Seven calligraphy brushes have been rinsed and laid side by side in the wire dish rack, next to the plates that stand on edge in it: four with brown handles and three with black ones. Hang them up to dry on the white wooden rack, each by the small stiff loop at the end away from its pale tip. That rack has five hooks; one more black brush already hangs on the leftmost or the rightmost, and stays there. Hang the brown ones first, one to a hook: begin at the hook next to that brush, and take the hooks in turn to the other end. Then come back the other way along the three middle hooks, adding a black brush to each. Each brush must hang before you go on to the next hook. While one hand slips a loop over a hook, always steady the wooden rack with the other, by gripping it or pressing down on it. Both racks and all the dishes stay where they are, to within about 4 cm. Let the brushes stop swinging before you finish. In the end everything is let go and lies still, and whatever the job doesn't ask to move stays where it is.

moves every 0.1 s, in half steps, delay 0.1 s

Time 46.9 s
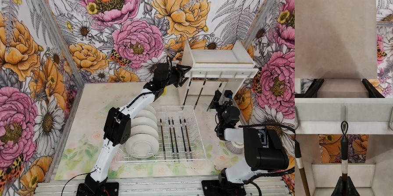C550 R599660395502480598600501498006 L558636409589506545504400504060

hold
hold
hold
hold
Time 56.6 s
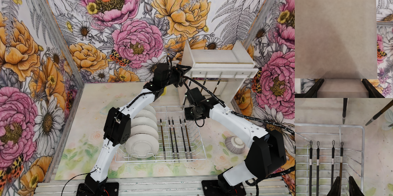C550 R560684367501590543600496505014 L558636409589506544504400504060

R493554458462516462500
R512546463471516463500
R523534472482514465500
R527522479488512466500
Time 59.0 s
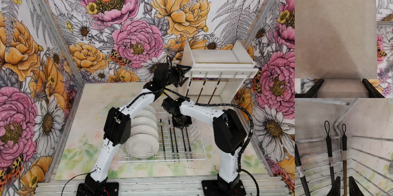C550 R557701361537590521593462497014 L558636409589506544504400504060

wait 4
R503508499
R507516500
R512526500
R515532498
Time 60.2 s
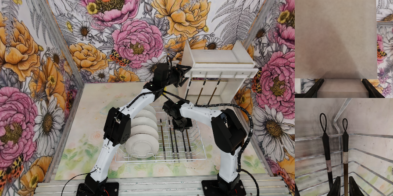C550 R558706360538590520592462497014 L558636409589506544504400504060

R511518505
R513520501
R513520501
R511516502
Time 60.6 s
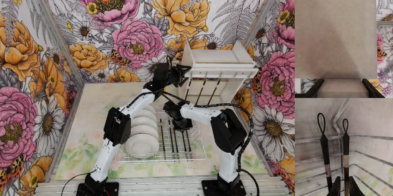C550 R559708361537590520593462497014 L558636409589506544504400504060

R510510504
R510508504
R509506501
R509506501
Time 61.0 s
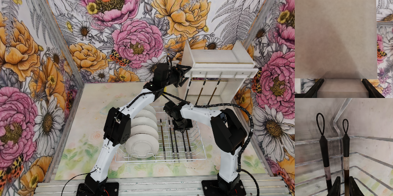C550 R559709361537590521593463497014 L558636409589506544504400504060

R509506501
R507504500
R504502500
hold
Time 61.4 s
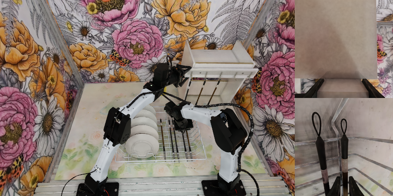C550 R560709361537590521593462497014 L558636409589506544504400504060

hold
hold
hold
R501498498500498500486
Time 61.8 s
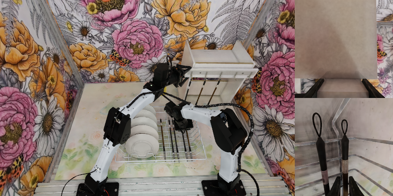C550 R560710361537590521593462498014 L558636409589506544504400504060

R501498498500498500486
R507496497499500497494
R507496497499500497494
R507496497499500497494
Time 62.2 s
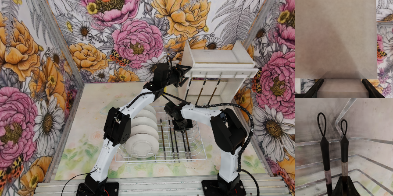C550 R559710361536591521593464499006 L558636409589506544504400504060

R508482498
R508470498
R511448498
R513424499
R513402501503500507494
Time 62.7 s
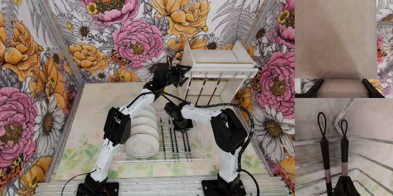C550 R560708361537591520593463499006 L558636409589506544504400504060

R502394508507496519494
R493394507509494534494
R483396508511492547494
R477394509514488556494
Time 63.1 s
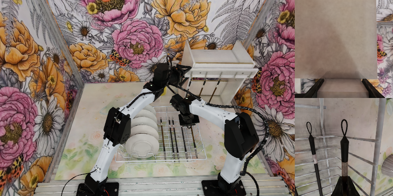C550 R565694361532592523595468497006 L558636409589506544504400504060

R474392512516486560494
R489388517526484552494
R505384522537482542494
R522384528547484530494
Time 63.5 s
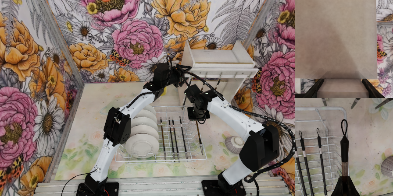C550 R569679361513594532599488496006 L558636409589506544504400504060

R532390532554484523494
R535410539557486515494
R537424547559486511494
R532440558561488508494
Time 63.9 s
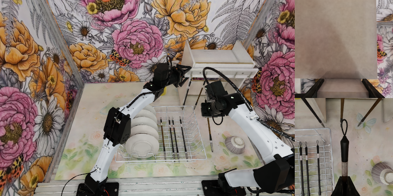C550 R580666361507585552600495495006 L558636409589506544504400504060

R529446566565490506494
R527450574571492504494
R526448578574492502494
R529440582579494503494
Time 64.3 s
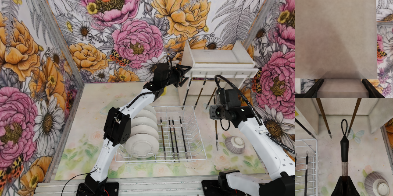C550 R591667364511573568599493491006 L558636409589506544504400504060

R530428583583494500494
R532420584585494500494
R531412581588492499494
R532406580589492497494
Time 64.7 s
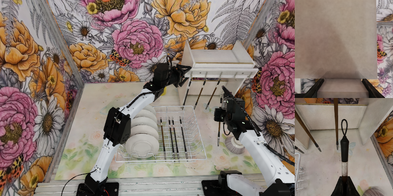C550 R601671369517555582599493485006 L558636409589506544504400504060

R534398578590490496494
R533392575594490493494
R535390572594490490494
R532392565592488489494
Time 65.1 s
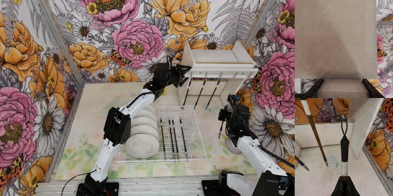C550 R611673375523532592597496477006 L558636409589506544504400504060

R527382558590488488494
R513374546584486487494
R499374542577486487494
R493380538569486489494
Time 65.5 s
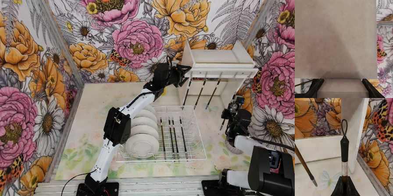C550 R620673382526510596596499474006 L558636409589506544504400504060

R490396534560486491494
R490406527553488491494
R487408520546486491494
R481410519540486492494
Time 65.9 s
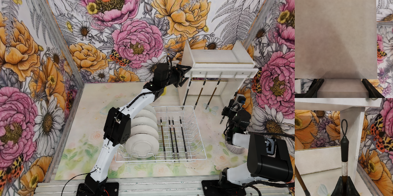C550 R622670386527497596596500473006 L558636409589506544504400504060

R479414522538486493494
R476422527533486493494
R475426532530486493494
R473422528530486493494
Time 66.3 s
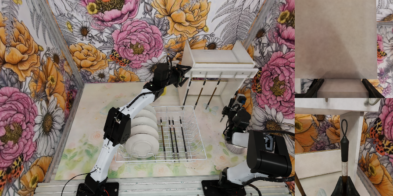C550 R622670388527493596596501473006 L558636409589506544504400504060

R474420522532486494494
R474422519530486493494
R475426517529486495494
R475426517529486495494
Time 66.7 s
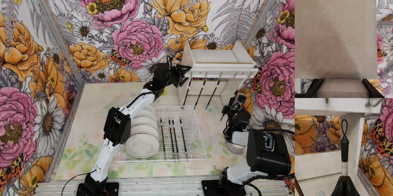C550 R622669389526492596596501474006 L558636409589506544504400504060

R475426517529486495494
R477432514527488495494
R481446507522492495494
R488464500515494495494
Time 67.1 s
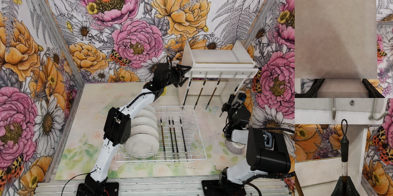C550 R620663391523485596597502477006 L558636409589506544504400504060

R494478498509498496494
R499488497
R503494499
hold
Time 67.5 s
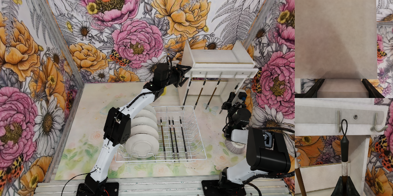C550 R619660391521479596598501479006 L558636409589506544504400504060

hold
hold
R503504499
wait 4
R500502507
R500500512
R501500517
R500504519
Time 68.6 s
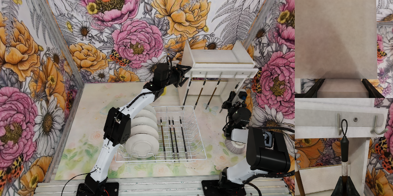C550 R619658392521478595598501479006 L558636409589506544504400504060

R498508515
R498512515
R499510516
R501510513
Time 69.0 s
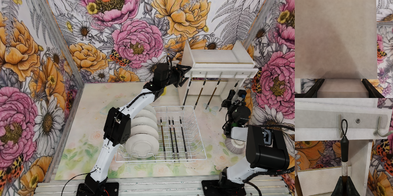C550 R619658394520478595598501480006 L558636409589506544504400504060

R502510508
R502510504
R501510503
R501510503
R501510503
R503508502
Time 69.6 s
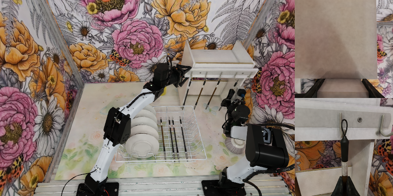C550 R619658396520478596598501480006 L558636409589506544504400504060

R503506502
R502504501
hold
hold
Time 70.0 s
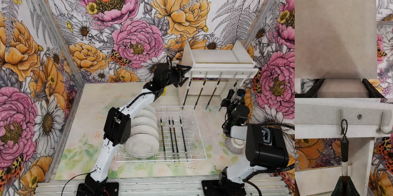C550 R619659396521480596598501479006 L558636409589506544504400504060

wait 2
R500500504
R500500507
R501498510
R499498509
R499500509
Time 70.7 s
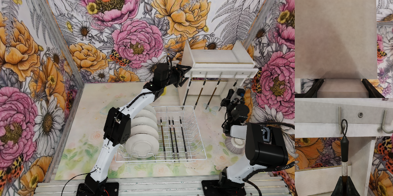C550 R619659397521480596598501479006 L558636409589506544504400504060

R498502511
R500506512
R501504513
R502504511
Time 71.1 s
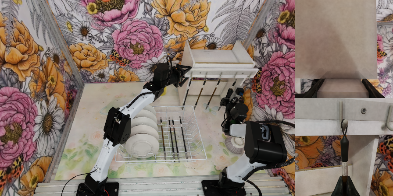C550 R619661399521481596598501479006 L558636409589506544504400504060

R501500510
R500496504
R499492502
R501490498
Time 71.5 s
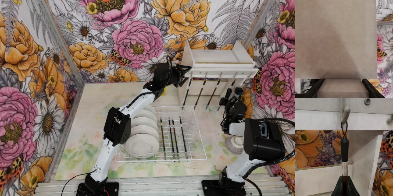C550 R619662401521482596598501479006 L558636409589506544504400504060

R501490498
R501490498
R499490497
R499490497
R499492497
R500494500
hold
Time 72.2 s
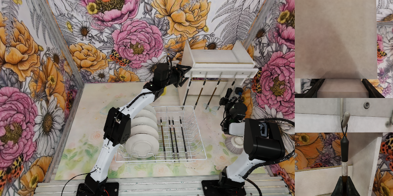C550 R619661401521480596598501479006 L558636409589506544504400504060

hold
hold
R500500500500500500514
R500500500500500500509
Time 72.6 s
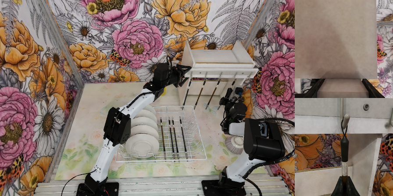C550 R619661401521480596598501479007 L558636409589506544504400504060

R500500500500500500507
hold
hold
hold
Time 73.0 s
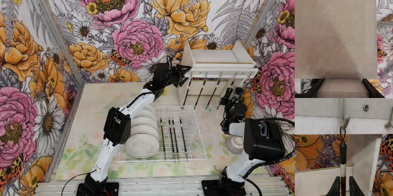C550 R619661400521479596598501479015 L558636409589506544504400504060

hold
R497502486
R495502473
R479508454490496505500
R463512434481492507500
R446512435469488511500
